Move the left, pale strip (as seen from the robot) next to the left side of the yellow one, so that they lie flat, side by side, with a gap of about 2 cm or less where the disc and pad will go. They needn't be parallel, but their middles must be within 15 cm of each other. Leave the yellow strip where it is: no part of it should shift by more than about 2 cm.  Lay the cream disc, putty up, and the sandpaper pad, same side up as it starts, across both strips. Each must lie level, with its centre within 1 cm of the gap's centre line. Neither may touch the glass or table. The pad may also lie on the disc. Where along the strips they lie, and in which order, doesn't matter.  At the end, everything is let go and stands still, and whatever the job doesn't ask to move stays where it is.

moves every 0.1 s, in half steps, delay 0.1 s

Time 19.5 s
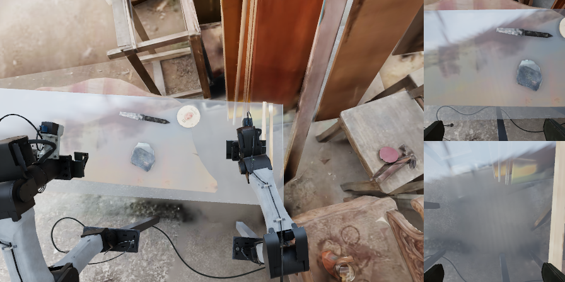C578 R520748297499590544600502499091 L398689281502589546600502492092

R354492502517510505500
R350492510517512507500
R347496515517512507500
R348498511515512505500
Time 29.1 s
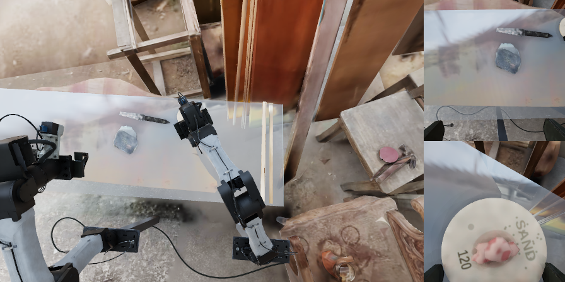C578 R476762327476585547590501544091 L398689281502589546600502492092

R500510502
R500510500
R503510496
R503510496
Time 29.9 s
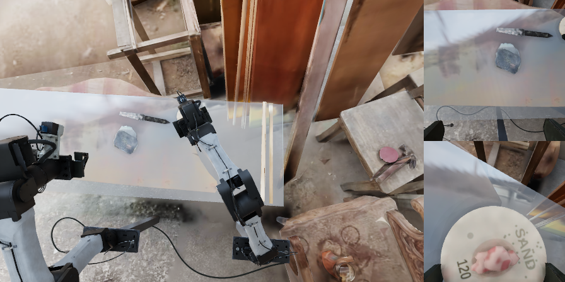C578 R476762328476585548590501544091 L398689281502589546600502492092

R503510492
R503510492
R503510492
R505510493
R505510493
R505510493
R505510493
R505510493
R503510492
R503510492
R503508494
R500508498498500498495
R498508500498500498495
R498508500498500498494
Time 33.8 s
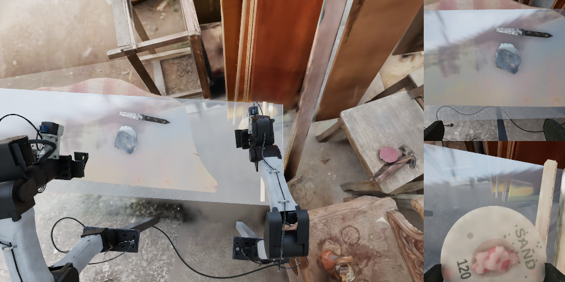C578 R544753309500585552600498504090 L398689281502589546600502492092

R582462510528508503500
R552468515522502504500
R518468523520496503500
R500478524518494503500
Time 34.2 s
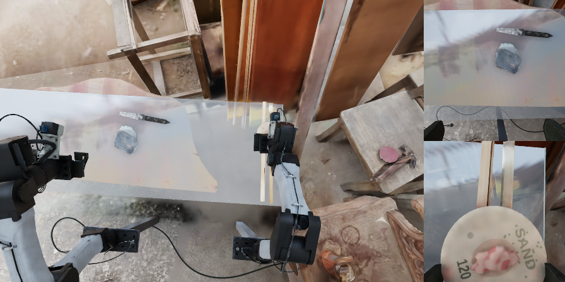C578 R554755307502585552600498499090 L398689281502589546600502492092

R494478525518494503500
R496476526518494503500
R496472524518496503500
R496468526520496503500
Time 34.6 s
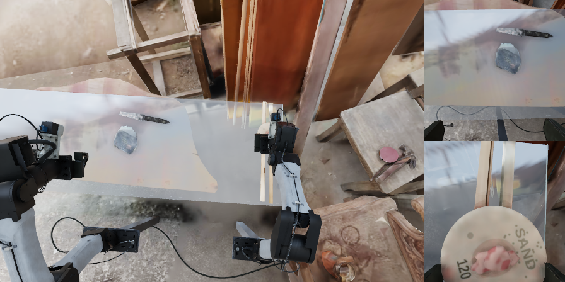C578 R553756307501586551600498500090 L398689281502589546600502492092

R498468526520498503500
R498468526520498503500
R498468524520498501500
R498468524520498501500
R498468524520498503500
R498468524518498503500
R498468522518498503500
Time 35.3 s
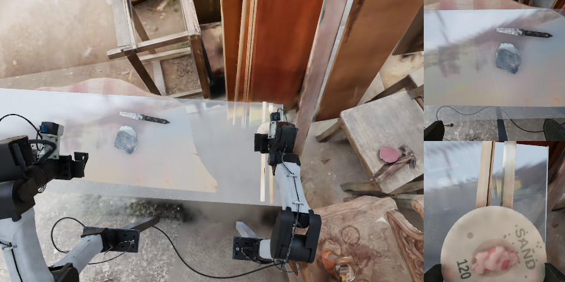C578 R553756307501585552600499501090 L398689281502589546600502492092

R498468522518498503500
R498468522518498503500
R498468522518498503500
R498468524518498503500
R498470522518498501500
R501472518514498500500
R500476512512500500500
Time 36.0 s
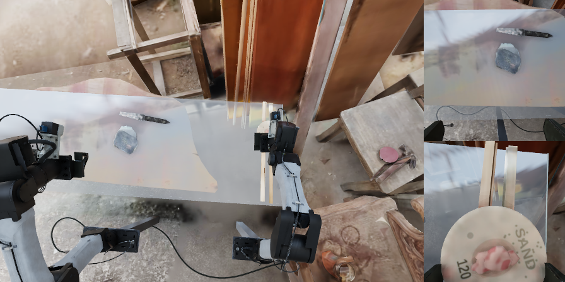C578 R553755309500584554600500501090 L398689281502589546600502492092

R500476512512500500500
R502476511512500500500
R500476510512500500500
R500476510510500500500
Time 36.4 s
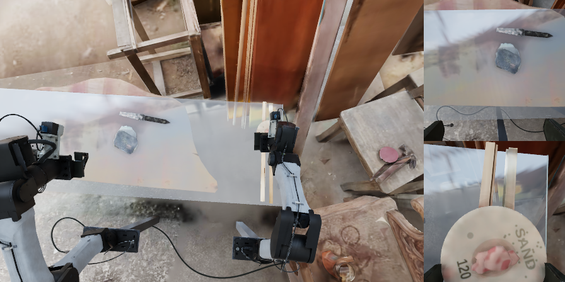C578 R553755309500584555600500501090 L398689281502589546600502492092

R500474510510500500500
R502474512510500500500
R502474512510500500500
R498486510508500501500
R497496508506500501500
R497504508504500501500
R495512505500500502500
R495520503
R495520503498500502500
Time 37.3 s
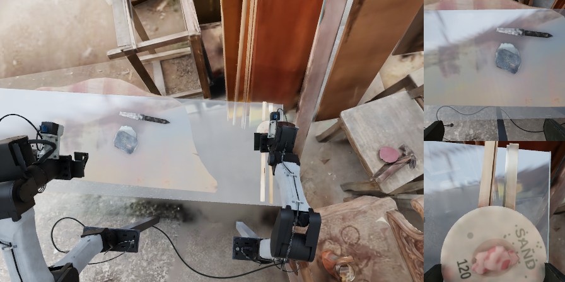C578 R553758308499585552600500501090 L398689281502589546600502492092

R495508505
R495500507
R495496507
R495496507
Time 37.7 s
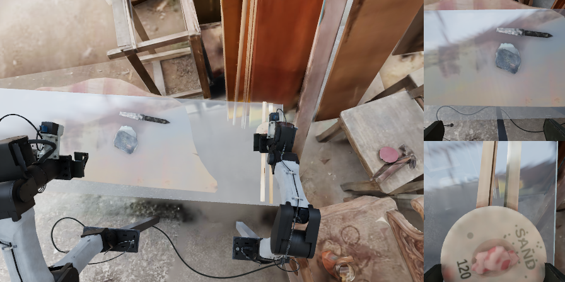C578 R553759308499585552600500501090 L398689281502589546600502492092

R495496507
R495498505
R495498507
R497498506
R497496506
R497498506
R497498506
R497498506
R497496506
R495496505
R495496505
R497498506
R497498506
R497496506
R497496506
R497496506
R497496506
R495496505
R497498506
R497498504
R499498504
R499498504504500501514 L505524509504500501500
R499498504 L511548520508498499500
R499470508510500500500 L518584536516496499500
R498442510516500499500 L524594553528496501500
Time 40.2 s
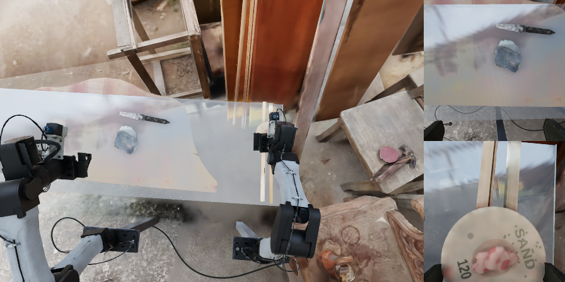C578 R553759309499585553600500501091 L399698282503590543600500492092

R505394495521502497500 L523596567536494502500
R512344480527506498500 L521590581544492503500
R519320448516510499500 L517586590548490502500
R527326421504514501500 L519584594550488502500
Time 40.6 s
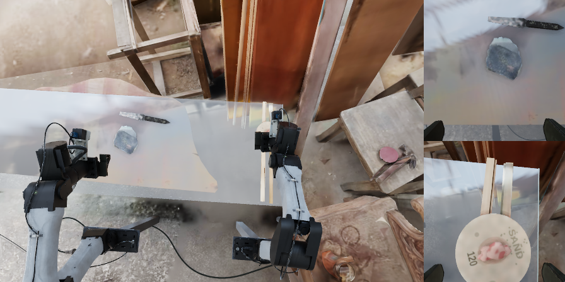C578 R553742308501579562600498501091 L405721286504587549600500491092

R535346400489518502500 L518578596553488501500
R535360388481518503500 L520572599553488501500
R533366376477520504500 L521568605551488500500
R530366369477520504500 L523564607547488500500
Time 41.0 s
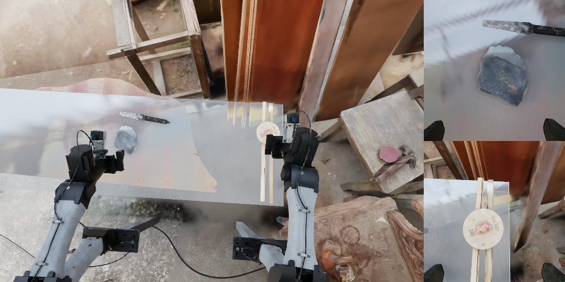C578 R560715296506580560600499492091 L409744295502579561600502494092

R529368365475520504500 L521536605542490501500
R525370362475518506500 L518512598536492500500
R520384367475516504500 L512488585533492499500
R513400372475514506500 L509482570527494498500
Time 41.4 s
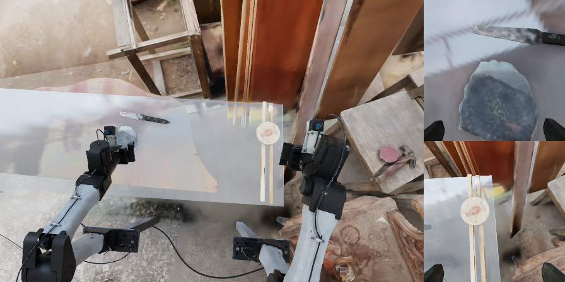C578 R566694283511582556598499482091 L412753304501574567600502496092

R504436393475508506500 L505472554522494500500
R500462413477506506500 L505468543518496499500
R492494438479502507500 L504466535516496501500
R489502456483498505500 L503472531514496500500
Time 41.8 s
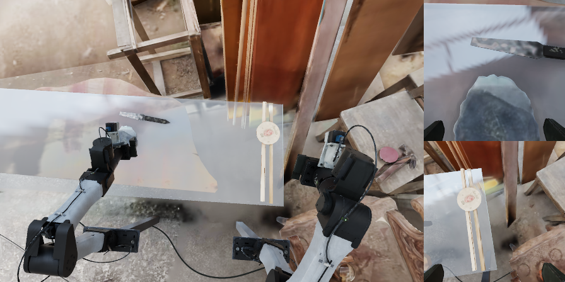C578 R567684272512586549597499477091 L413752307501572570600502497092

R491502468489498502500 L502476527512496500500
R494496477 L502478525512496500500
R495492481 L500478524512496502500
R495492483 L500478524512496502500
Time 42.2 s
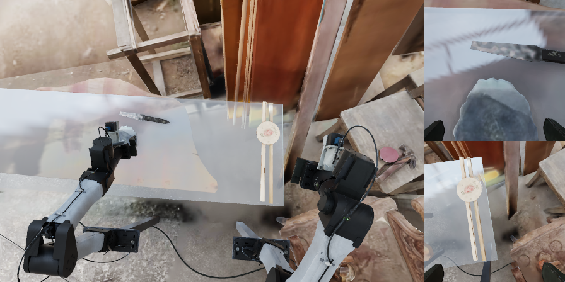C578 R567685271511588546597499478091 L413752308501571570600502497092

R497492483 L500480524510496502500
R497492483 L502480523510496502500
R497490483 L502480523510498502500
R497492483 L502480523510498502500
R497490483 L500480522510498500500
R497490483 L500480522510498500500
R497490483 L500480522510498502500
R497490483 L500480522510498502500
R497490483 L500480522510498500500
R497490483 L502480523510498500500
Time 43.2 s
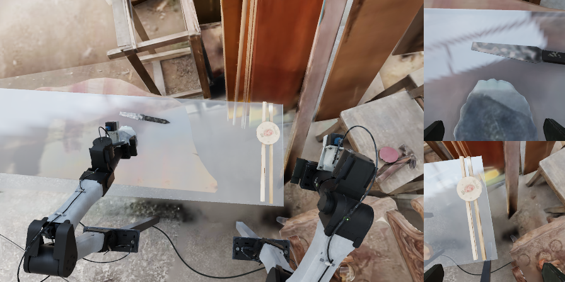C578 R567685270511588546597499478091 L413752308501571570600502497092

R496492485 L502480523510498502500
R498494489 L500480522510498502500
R499494492 L500480522510498500500
R499494494 L500480522510498500500
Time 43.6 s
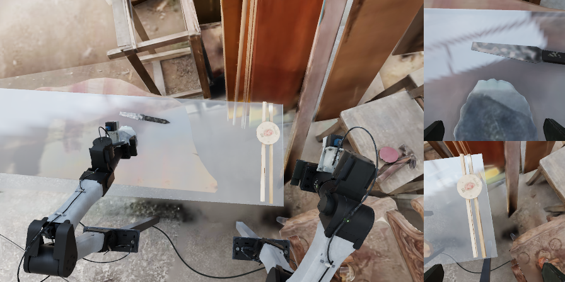C578 R567685269511589545598499478091 L413752308501571570600502497092

R499494494 L500480522510498502500
R499494494 L500480522510498502500
R499494494 L500480522510498500500
R499494494 L500480522510498500500
R499494494 L500480522510498502500
R499494496 L502480523510498502500
R499494496 L500480522510498500500
R499494496 L500480522510498500500
R499494496 L500480522510498502500
R499494496 L502480523510498502500
R501494496 L500480522510498500500
R501494496 L500480522510498500500
R500494498 L500480522510498502500
R498496498 L500480522510498502500
R498496500 L500480522510498500500
R498496500 L500480522510498500500
L500480522510498502500
L500480522510498502500
L500480522510498500500
L500480522510498500500
L502480523510498502500
L500480522510498502500
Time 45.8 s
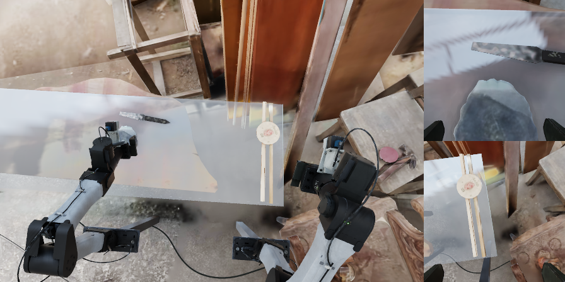C578 R567684269511588546598499478091 L413752308501571570600502497092

L500480522510498500500
L500480522510498500500
L500480522510498502500
L502480523510498502500
L500480522510498500500
L500480522510498502500
L500480522510498502500
L500480522510498500500
L500480522510498500500
L500480522510498502500
L502498523504500503500
L505516521495502503500
L505528519493504503500
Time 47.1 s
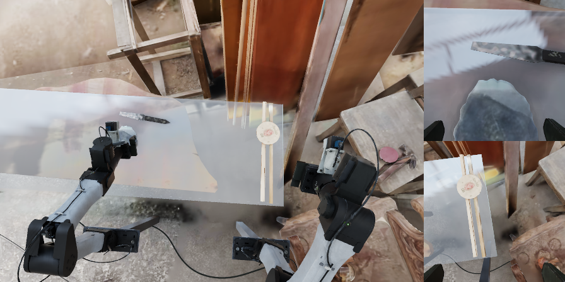C578 R567684269511588546598499478091 L413754308500572569600502497092

L506530515491504505500
L504526511493504503500
L504520511495504503500
L503516509495504503500
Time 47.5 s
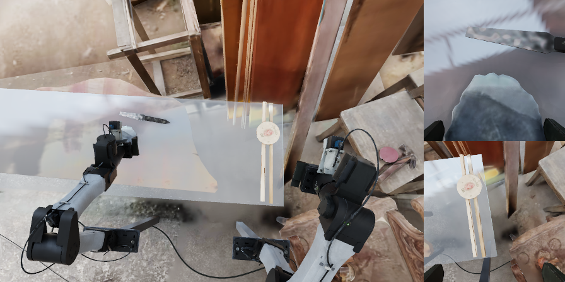C578 R567684269511588546598499478091 L413759308500577564600503497092

L503516509495504503500
L503512507
L503508505497502504500
L504508503
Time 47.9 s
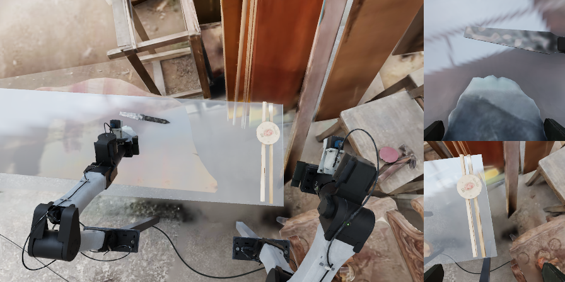C578 R567684269511588546598499478091 L413760309500576564600503497092

L502508502
L504508501
L504508501
L504508501
L504508501
L504508501
L504508501
L504508501
L501508496
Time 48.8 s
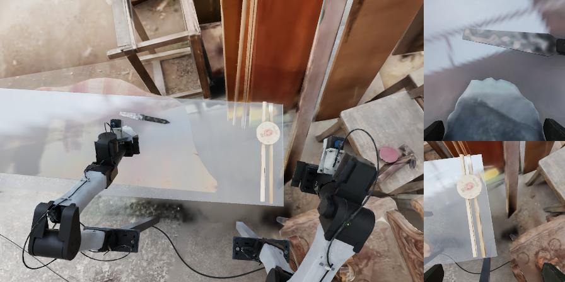C578 R567684269511588546598499478091 L413760310500576565600503496092

L499506496
L499508494
L499508494
L499508494498502502495
L499508494498502502495
L499508494498502502495
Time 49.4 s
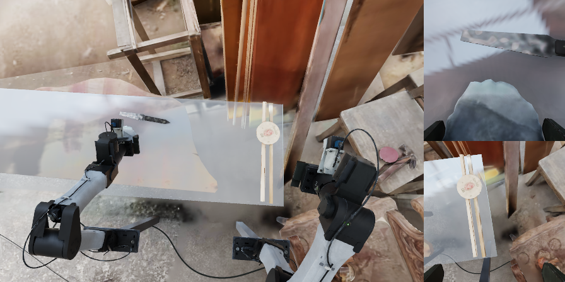C578 R567684269511588546598499478091 L414760310500576565600503496088

L497508493498502502495
L497508493498502502495
L497508493498500502495
L497508493498500502495
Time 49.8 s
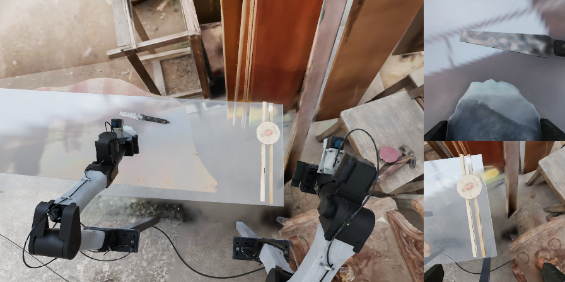C578 R567684269511588546598499478091 L414760310500576565600503495082

L497506493498500502495
L497508493498500502495
L497506493498500502495
L497508493498500502495
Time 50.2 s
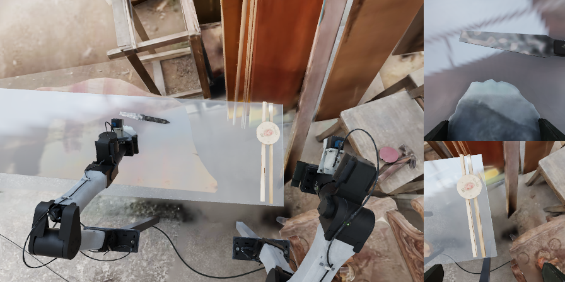C578 R567684269511588546598499478091 L414760310500576565600503495081

L497508493498500502508
L497508493
L497508493
L497508493
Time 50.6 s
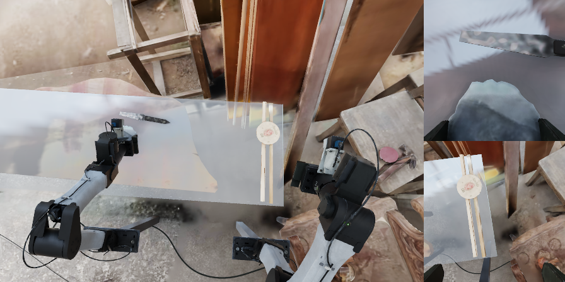C578 R567684269511588546598499478092 L414760310500576565600504495081

L497508493
L497506493
L497506493
L497506493
L497506493
L497506493
L497506493
L497506493
L497506493
L497506493
L497506493
L497506493
L498484498504500501500
L498462502510500500500
L512432504519502497500
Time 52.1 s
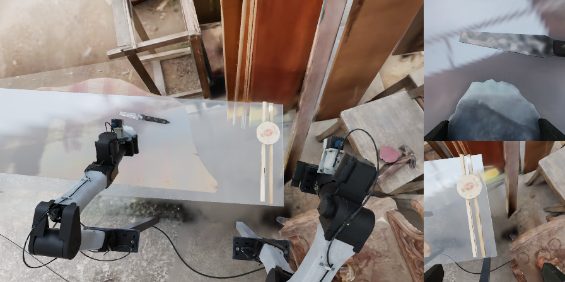C578 R567684269511588546598499478092 L414760310501576565600504495081

L527400509529502497500
L574394504527510494500
L614398497523516494500
L639422483515518492500
